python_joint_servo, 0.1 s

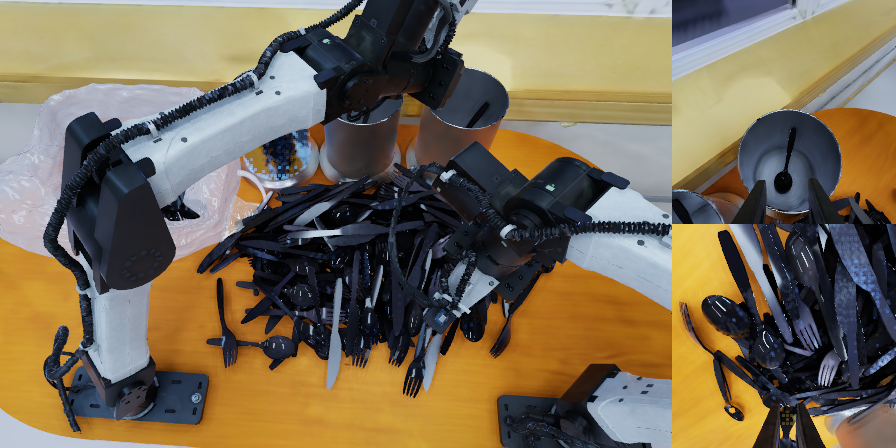R joints 45 73 58 -67 5 -97, 173 -158 108, 16 4 -99, 61 78 13, 10. L joints -46 115 108 -24 -2 -5, 415 -110 249, 63 -59 -51, -66 -75 6, 27. Camera -97 -1 711, 48 5 -87, 7 -100 -2
right.servo_j([0.781, 1.275, 1.009, -1.165, 0.088, -1.695])
right.gripper.move(0.010)
left.servo_j([-0.806, 2.009, 1.888, -0.417, -0.043, -0.096])
left.gripper.move(0.027)

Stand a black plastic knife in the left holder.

right.servo_j([0.640, 1.233, 1.121, -1.242, -0.020, -1.633])
right.gripper.move(0.000)
left.servo_j([-0.820, 1.976, 1.933, -0.696, -0.077, -0.206])
